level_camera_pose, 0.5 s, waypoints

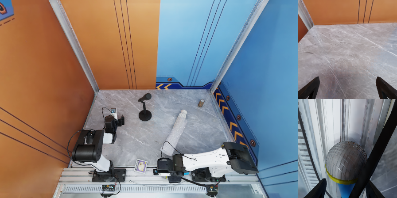R 140 873 139, 1 100 0, -5 0 100, 65. L -257 824 521, -6 40 91, 100 5 4, 92. Camera 909, 0 76 65, 100 0 0
R535718285501600500495500600065 L436706380494540591600505504092

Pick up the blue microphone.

R536722285501600500495500600065
